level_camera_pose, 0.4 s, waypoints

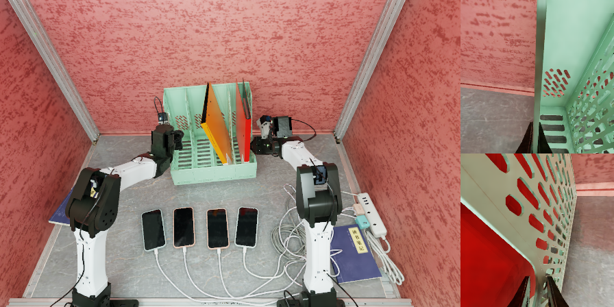R 84 791 712, -54 64 55, 84 42 34, 17. L -242 741 739, -10 34 94, 99 -4 12, 3. Camera 908, -1 76 65, 100 1 0
R521698428446564555584542534017 L439685435490534594599496512003

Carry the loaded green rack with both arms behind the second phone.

R507698427447564555585541533011 L427684434492532594599497510000
